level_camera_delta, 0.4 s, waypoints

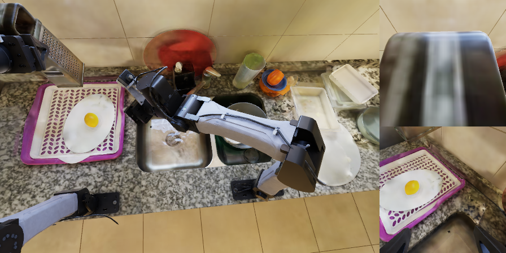R -147 511 283, -70 56 45, 54 0 84, 83. L -349 335 309, -5 61 79, 100 -2 8, 64. Camera 707, 6 93 36, 100 -6 0

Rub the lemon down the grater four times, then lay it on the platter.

R574479502495515493501 L545520481497511501490
